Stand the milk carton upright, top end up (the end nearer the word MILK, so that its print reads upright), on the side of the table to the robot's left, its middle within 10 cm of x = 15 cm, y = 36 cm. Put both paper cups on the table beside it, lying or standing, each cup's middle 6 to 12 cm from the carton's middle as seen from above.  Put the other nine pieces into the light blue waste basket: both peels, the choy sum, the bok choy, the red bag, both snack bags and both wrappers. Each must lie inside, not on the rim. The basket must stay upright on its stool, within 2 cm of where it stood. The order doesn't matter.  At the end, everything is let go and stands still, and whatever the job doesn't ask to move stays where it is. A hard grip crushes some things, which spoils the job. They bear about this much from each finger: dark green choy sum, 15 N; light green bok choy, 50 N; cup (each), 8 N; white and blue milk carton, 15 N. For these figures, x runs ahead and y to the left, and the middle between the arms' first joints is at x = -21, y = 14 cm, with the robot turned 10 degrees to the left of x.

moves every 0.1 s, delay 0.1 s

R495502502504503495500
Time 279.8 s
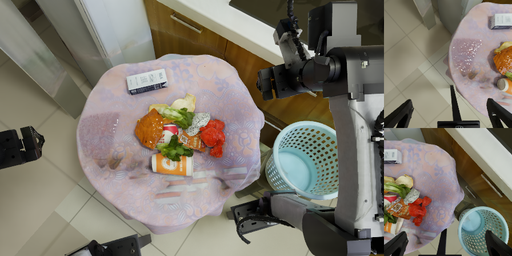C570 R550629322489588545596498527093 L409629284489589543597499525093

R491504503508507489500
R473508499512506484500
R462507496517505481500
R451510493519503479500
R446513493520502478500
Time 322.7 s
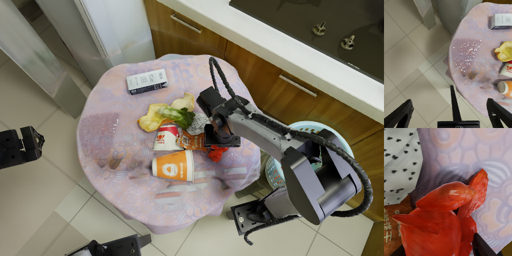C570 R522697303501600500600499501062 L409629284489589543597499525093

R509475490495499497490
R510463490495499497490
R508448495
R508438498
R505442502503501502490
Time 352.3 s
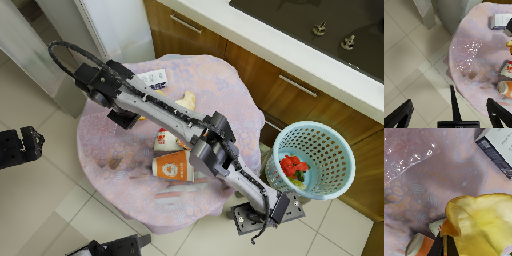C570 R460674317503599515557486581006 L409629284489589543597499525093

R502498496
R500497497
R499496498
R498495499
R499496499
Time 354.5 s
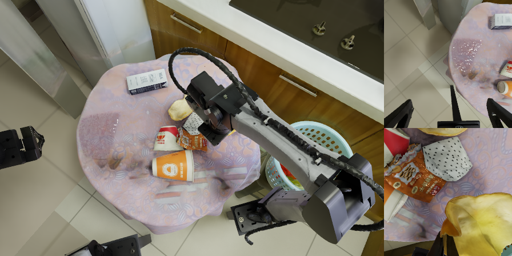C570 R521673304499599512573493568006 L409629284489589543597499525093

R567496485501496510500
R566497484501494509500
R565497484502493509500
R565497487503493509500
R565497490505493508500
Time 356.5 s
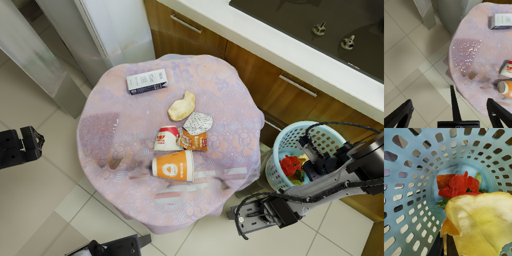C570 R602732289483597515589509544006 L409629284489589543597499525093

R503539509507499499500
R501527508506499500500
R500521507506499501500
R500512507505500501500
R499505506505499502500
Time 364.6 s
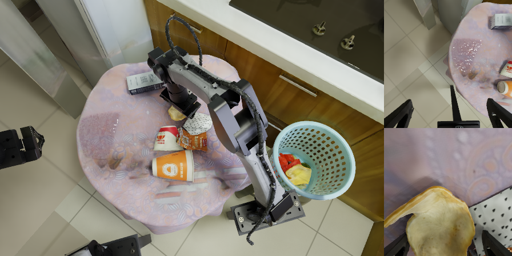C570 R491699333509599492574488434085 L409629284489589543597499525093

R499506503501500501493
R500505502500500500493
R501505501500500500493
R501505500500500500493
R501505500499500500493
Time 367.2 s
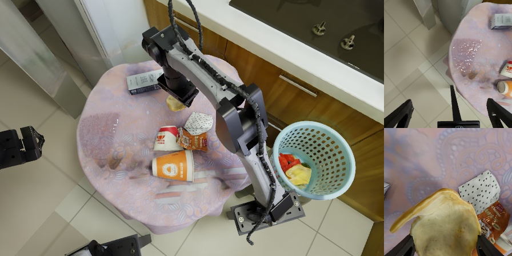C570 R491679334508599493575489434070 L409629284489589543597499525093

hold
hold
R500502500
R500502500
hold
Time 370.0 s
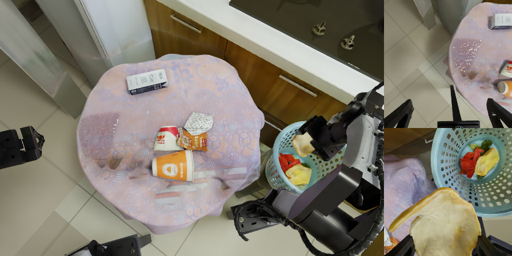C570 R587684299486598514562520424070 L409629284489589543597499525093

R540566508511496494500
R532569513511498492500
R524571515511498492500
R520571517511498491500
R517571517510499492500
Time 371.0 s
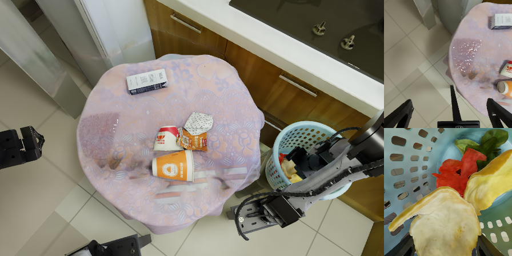C570 R594742295482597514563523425070 L409629284489589543597499525093

R507524510506500497500
R505520508505500498500
R504511507504500499500
R502504505504500499500
R502499505504500499518
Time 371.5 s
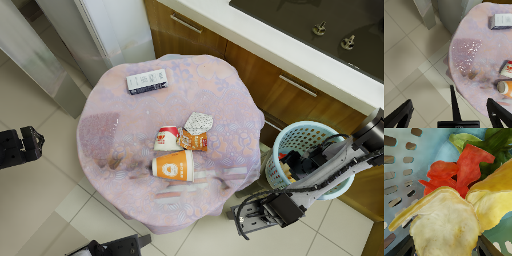C570 R594753295482597515563523425070 L409629284489589543597499525093

R502498505504500499518
R501498504503500500512
R500498504503500500500
R500498503
R500499502
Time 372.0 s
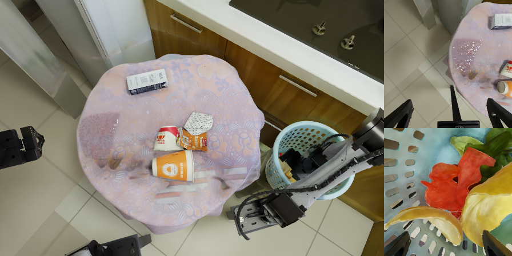C570 R595753295483597516563524426087 L409629284489589543597499525093

hold
hold
hold
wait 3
R495487494496499501500
R490475488493499503500
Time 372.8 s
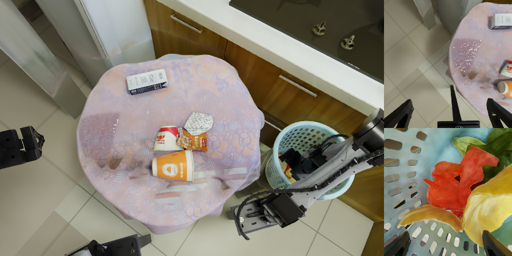C570 R594752296482597518562525426087 L409629284489589543597499525093

R490453487490498502500
R491439485488497501500
R490428485487496500500
R486423482486496500500
R485422480484497500500
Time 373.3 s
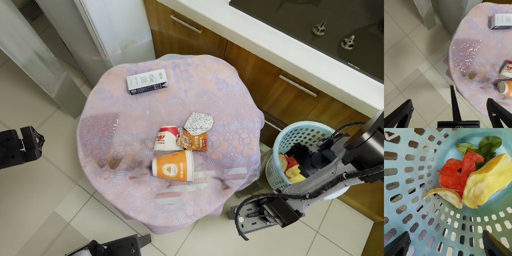C570 R595731295485598513566520427087 L409629284489589543597499525093

R486421480484497500500
R489420483484499499500
R488419484484500498500
R480421487485501496500
R473423491485501495500
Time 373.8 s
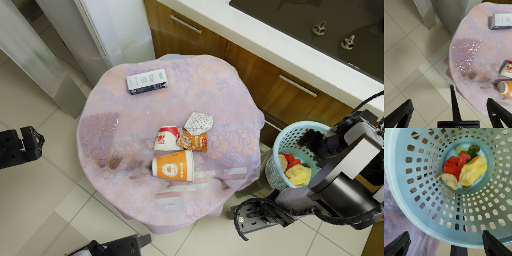C570 R594700296492600505571509430087 L409629284489589543597499525093

R460432497488502496500
R452439503491502496500
R442454509495503497500
R437463515499503497500
R433477516500504497500
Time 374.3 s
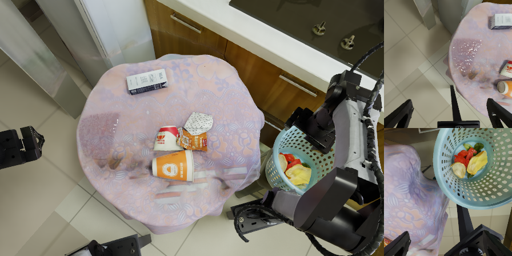C570 R576676302497600500577502436087 L409629284489589543597499525093

R431484517500505498500
R430490518501505498500
R430493521501504499500
R429498524501503499500
R427500527503503499500
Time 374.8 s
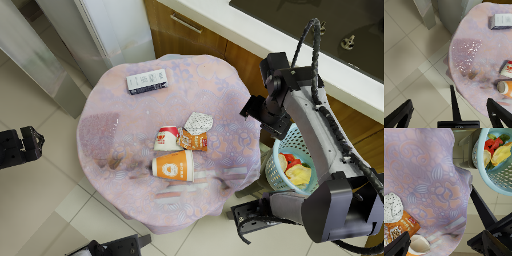C570 R545672309497600498583501444087 L409629284489589543597499525093

R427506527503502499500
R427512527504501499500
R436518525503500498505
R444522522502500497505
R460519518502500497500
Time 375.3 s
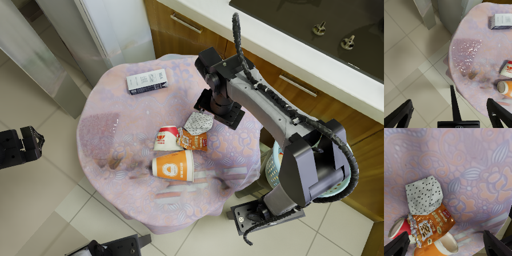C570 R516678317498600497587500450090 L409629284489589543597499525093

R471515514502500497500
R485506510503501497500
R492501508503502498500
R497498507504502498500
R499498507503502498500
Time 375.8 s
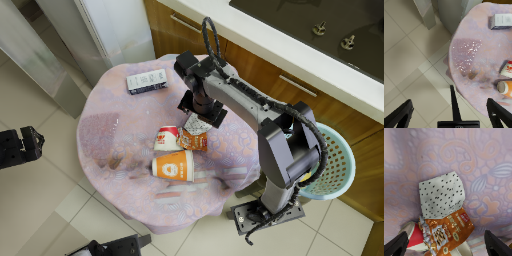C570 R507683319499600496588498452091 L409629284489589543597499525093

R499498507503501498500
R499498506503501498500
R499498505503501498500
R500500503502501498500
hold
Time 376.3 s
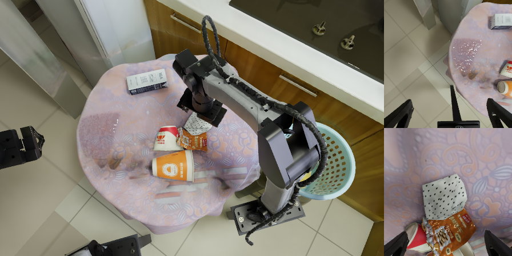C570 R506682320500600498587499451091 L409629284489589543597499525093

hold
hold
hold
hold
R496510505501500501500
R493521510503500503500
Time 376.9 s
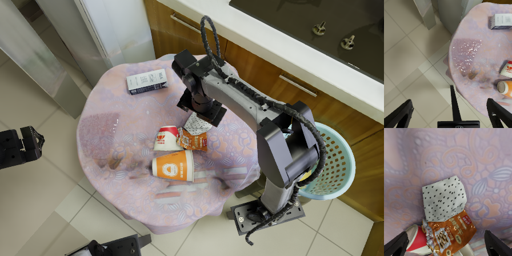C570 R507683321501600499587498451091 L409629284489589543597499525093

R495534509503500502500
R499543504
R502541499499500500500
R502534499
R503526498499500500500
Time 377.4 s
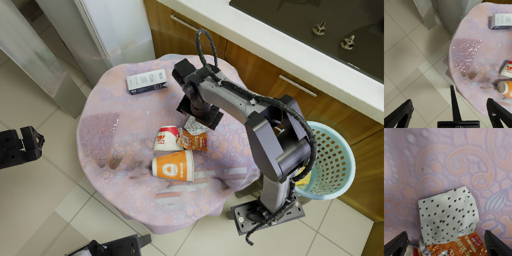C570 R506695322501600500587499451091 L409629284489589543597499525093

R505522495498500499500
R505516495498500499495
R505511495498500499495
R505507495498500499494
R505505495498500499494
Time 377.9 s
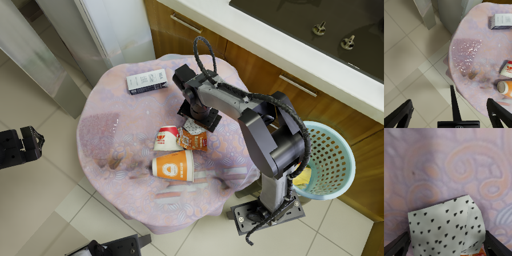C570 R505700322501600500587500451087 L409629284489589543597499525093

R505505495498500499494
R505505494498500499494
R505505495498500499494
R505504495498499499494
R505504494498499499494
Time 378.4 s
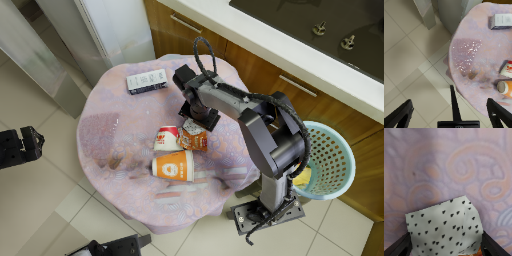C570 R505700323500600501587500451079 L409629284489589543597499525093

R504504494498499499495
R504503494497499498507
R507497491496499497500
R509490489494499496500
R510479489494499496500
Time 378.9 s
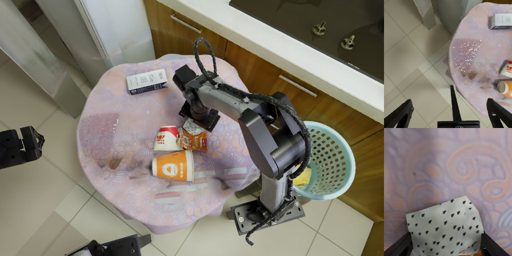C570 R505700323500600501587501451078 L409629284489589543597499525093

R511469490493499496500
R508457497496499497500
R503446506
R498447512504500503500
R497451513505500504500
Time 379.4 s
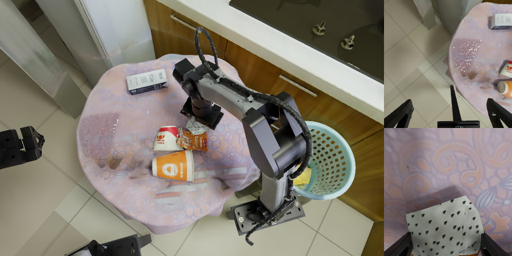C570 R508692321505600494587493451078 L409629284489589543597499525093

R498464510505500504500
R499474507504499503500
R499480504503499503500
R499481504503499503500
R498481505504499503500
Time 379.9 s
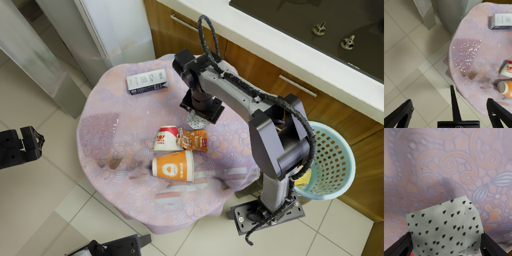C570 R508686322504600495587494451078 L409629284489589543597499525093

R497481506504499503500
R497483506504500503500
R498488504503500502500
R500496501
hold
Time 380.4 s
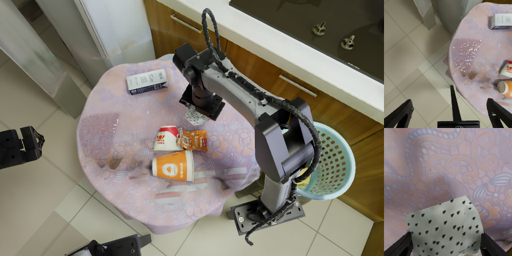C570 R507681324502600499587498451078 L409629284489589543597499525093

R500502500
R499502500
R499502500
R499502500
R499502500
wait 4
R511500501503497500500
R523499502507495499500
R545497497510492498500
R560491495513491497500
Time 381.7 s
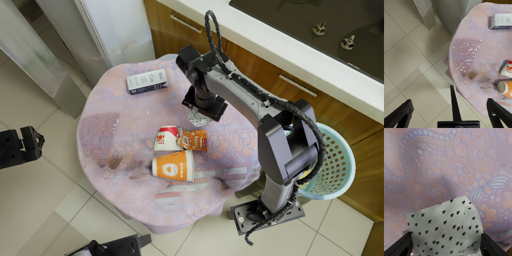C570 R511682323502600500588498453078 L409629284489589543597499525093

R571488493515490497500
R574488492515488497500
R577491490515487496500
R578492490515485495500
R575493490515484495500
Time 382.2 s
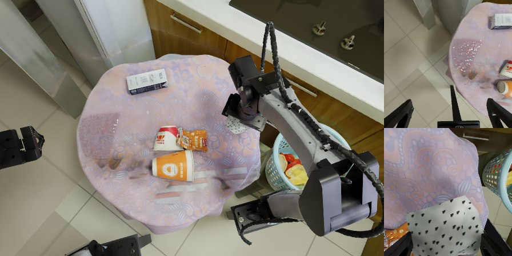C570 R541678316504599515591502458078 L409629284489589543597499525093

R572493491515482496500
R570493495517481496500
R569493498519480496500
R571498501522480493500
R572502504524480491500
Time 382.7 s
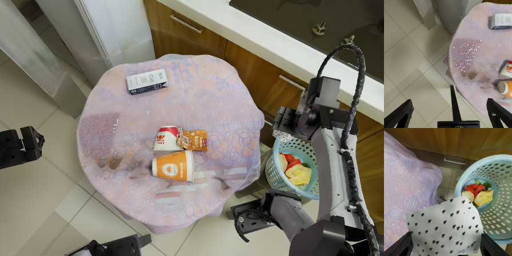C570 R575675309508594533593505463078 L409629284489589543597499525093

R571519505522483489500
R571530506520486488500
R558549509515490489500
R549557511513493490500
R535562516512494490500
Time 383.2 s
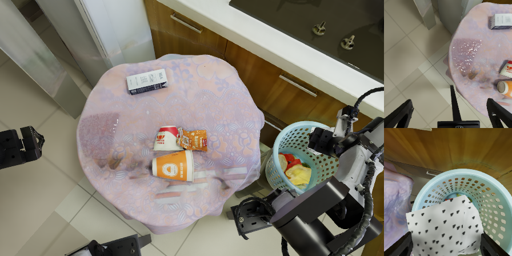C570 R603690303512588546594505466078 L409629284489589543597499525093

R528562519512495489500
R520564518512496489500
R516565517511497490500
R511562514510498492500
R508558512509498494500
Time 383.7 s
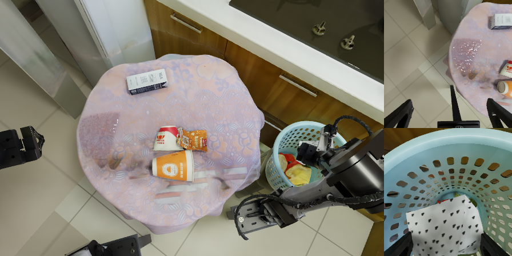C570 R605724302510589545595506469078 L409629284489589543597499525093

R506544511508498495500
R504534509507498496500
R505523509507498497500
R502520507505498499500
R499512505505498500500
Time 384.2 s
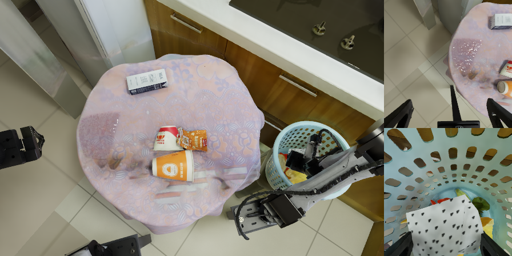C570 R604745301509589545595506469078 L409629284489589543597499525093

R497505504504498500500
R497499504505498500515
R497498504504498500515
R495499503504498501510
R495499503503498501500
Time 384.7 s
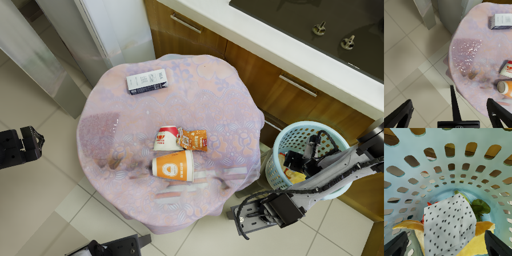C570 R605746302510588546595506469092 L409629284489589543597499525093

R494500501503499502500
R495500500
R496501499
hold
hold
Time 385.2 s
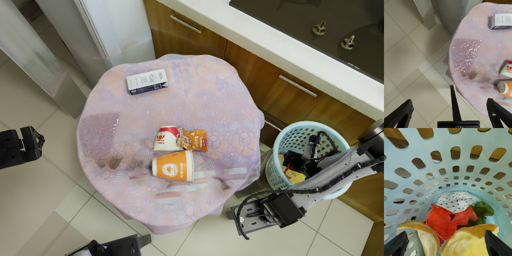C570 R604746303508587549595508470092 L409629284489589543597499525093

hold
hold
R490493489492502505500
R481486480485505511500
R480465477479507513500
R481448476476508512500
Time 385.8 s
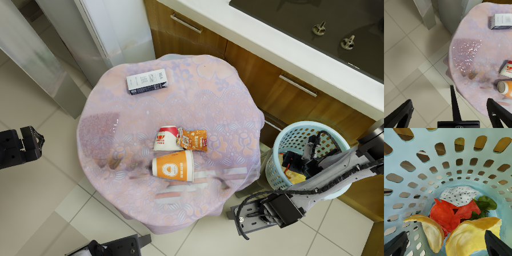C570 R602743300504590544594511469092 L409629284489589543597499525093

R484434478474509511500
R484428477472510511500
R485424476471511511500
R484422474471511511500
R478422472470513511500
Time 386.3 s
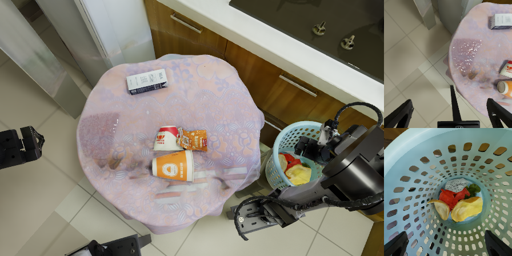C570 R603714302503596527591508460092 L409629284489589543597499525093

R473421471469514510500
R464423477472514508500
R459424481475515507500
R445434489491516511500
R435443494506518516500
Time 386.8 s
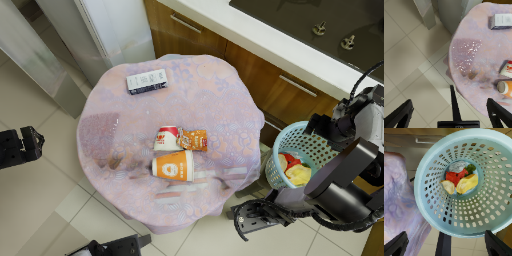C570 R596685304497600505586505449092 L409629284489589543597499525093

R424458488512520518500
R418468486512520519500
R417483487511520518500
R421490493511522516500
R424492499513523515500
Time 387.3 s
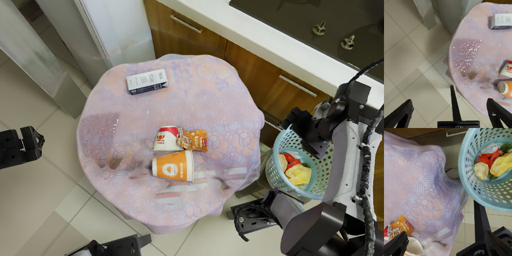C570 R567672301482596522574528438092 L409629284489589543597499525093

R426489505515525516500
R428490510518526517500
R430491513521528518500
R431501513518526519479
R432506514517524520479
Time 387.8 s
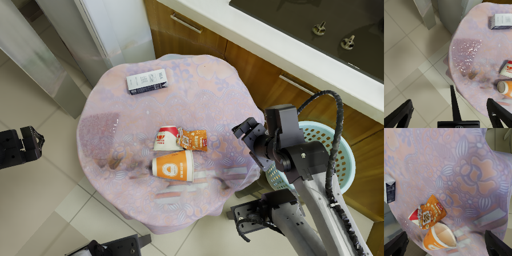C570 R533672297468586540561551439088 L409629284489589543597499525093

R443515513512521517462
R451518511510517514473
R468517510507514509474
R480516506505509505488
R490503509506507504493
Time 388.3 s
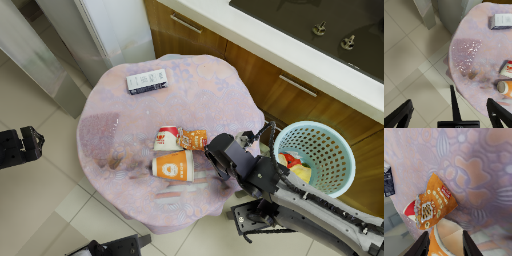C570 R512687293464582544552557436038 L409629284489589543597499525093

R495494510507506504500
R497488512507506504500
R499490509506505502500
R501492508506504501500
R501492507505504501500
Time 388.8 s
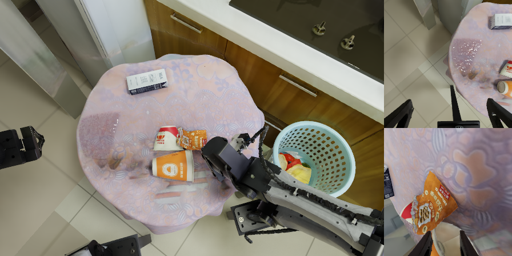C570 R510689294463581546549559436034 L409629284489589543597499525093

R501493506505503501500
R501494504503502501500
R500496503
hold
hold
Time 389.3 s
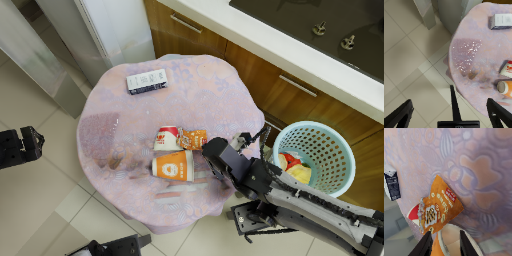C570 R510687296464579550547562437034 L409629284489589543597499525093

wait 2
R495506503502500503500
R490513506504500505500
R491522506502500504500
R492525506501499502500
R491517509500499501500
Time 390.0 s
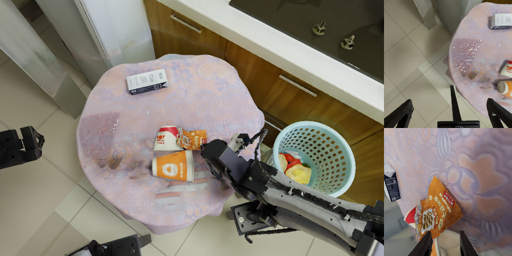C570 R509692297463577551546563437034 L409629284489589543597499525093

R489510511
R489503513501499501500
R489502512500498500500
R490498509500498501483
R492497505500498501483
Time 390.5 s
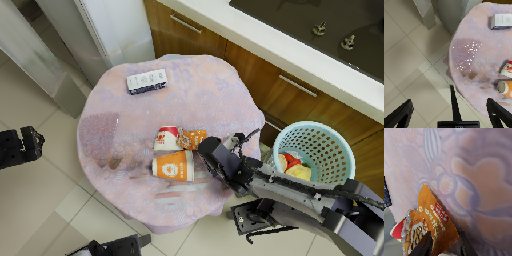C570 R508698300466579551546561436031 L409629284489589543597499525093

R495496501499497501483
R498498498498497499488
R500497497498496499488
R503497496498496498490
R505495496497496497484
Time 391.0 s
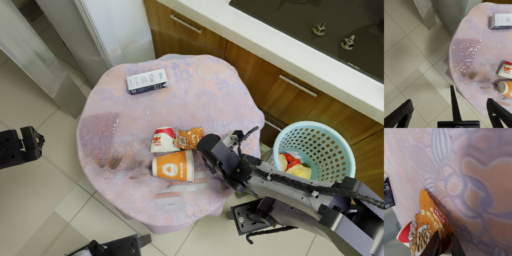C570 R507696301465578552545563436016 L409629284489589543597499525093

R506495495497497497486
R507490495496497497487
R508487494496497497487
R508479494496497497490
R509475493496496496490
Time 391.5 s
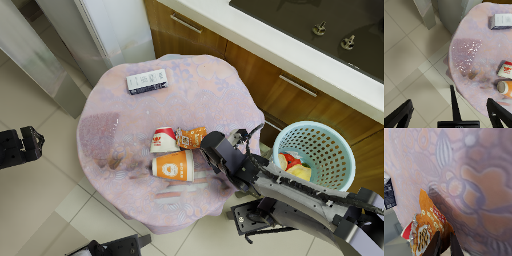C570 R510693301466579551546561436014 L409629284489589543597499525093

R509469494496496497490
R509465495496497497490
R506466497498497499490
R502468499500497501490
R502482498
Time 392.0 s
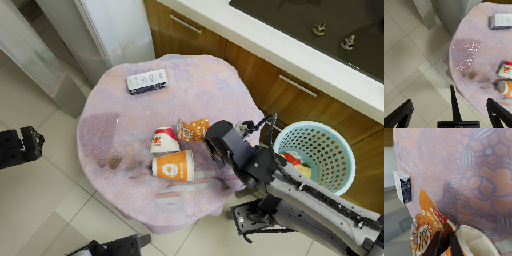C570 R511678303465578552545563436013 L409629284489589543597499525093

R501493497498497499490
R500499496498497498490
R500499496498497499490
R499498497498497499490
R498497498
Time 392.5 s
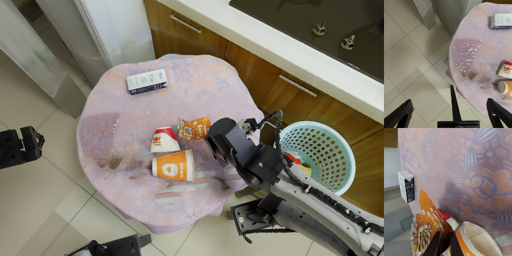C570 R512675302465578551545562436013 L409629284489589543597499525093

R498497499
R499499499
hold
hold
hold
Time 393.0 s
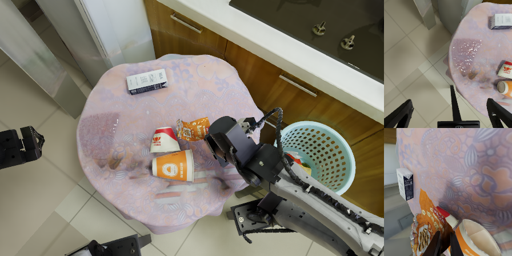C570 R511675302464579550547561437013 L409629284489589543597499525093

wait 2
R513503495498497495490
R527507490496493489490
R545506488494490485490
R556503487494488483490
R565500489494487481490
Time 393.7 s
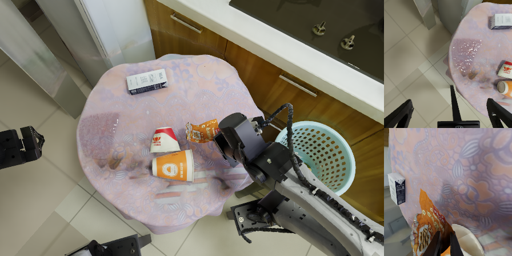C570 R521676301470584546554555436013 L409629284489589543597499525093

R568499489494486480490
R572499491494486478490
R573499493494486478490
R572499495494486478490
R571498499495486479490
